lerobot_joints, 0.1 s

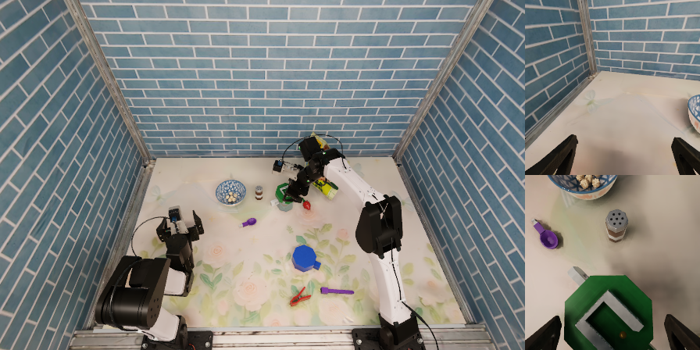R joints 22 134 125 -60 -21 -46, 475 -44 114, 16 47 -87, 95 -31 1, 91. L joints -4 89 11 70 -20 -2, 357 334 121, 95 27 -14, 27 -96 -2, 91. Camera -112 71 916, 63 -2 -77, -2 -100 1
{"right_j1.pos": 22.2, "right_j2.pos": 134.3, "right_j3.pos": 125.2, "right_j4.pos": -60.0, "right_j5.pos": -21.5, "right_j6.pos": -46.0, "right_grip.pos": 100, "left_j1.pos": -4.3, "left_j2.pos": 89.0, "left_j3.pos": 10.8, "left_j4.pos": 69.6, "left_j5.pos": -19.9, "left_j6.pos": -2.1, "left_grip.pos": 100}

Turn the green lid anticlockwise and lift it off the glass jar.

{"right_j1.pos": 22.7, "right_j2.pos": 136.1, "right_j3.pos": 124.6, "right_j4.pos": -59.0, "right_j5.pos": -21.2, "right_j6.pos": -45.0, "right_grip.pos": 100, "left_j1.pos": -4.3, "left_j2.pos": 89.0, "left_j3.pos": 10.8, "left_j4.pos": 69.6, "left_j5.pos": -19.9, "left_j6.pos": -2.1, "left_grip.pos": 100}
